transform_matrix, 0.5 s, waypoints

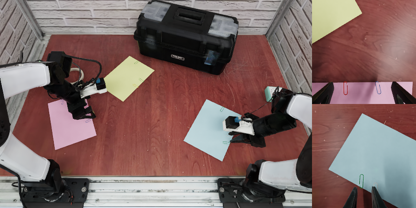R 165 -275 46, 6 55 -84, 100 -5 4, 25. L 289 241 45, 13 -33 -94, -93 -38 1, 90. Camera -118 -6 707, 53 0 -85, 0 -100 0
right matrix: 0.016 0.998 0.062 0.165 0.837 -0.048 0.545 -0.275 0.547 0.043 -0.836 0.046; gripper: 0.025
left matrix: 0.356 -0.926 0.125 0.289 -0.865 -0.377 -0.330 0.241 0.353 0.009 -0.936 0.045; gripper: 0.090

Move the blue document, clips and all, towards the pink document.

right matrix: 0.038 0.999 0.019 0.162 0.823 -0.042 0.567 -0.264 0.567 -0.006 -0.824 0.027; gripper: 0.023
left matrix: 0.359 -0.926 0.120 0.297 -0.865 -0.378 -0.330 0.233 0.351 0.014 -0.936 0.013; gripper: 0.089
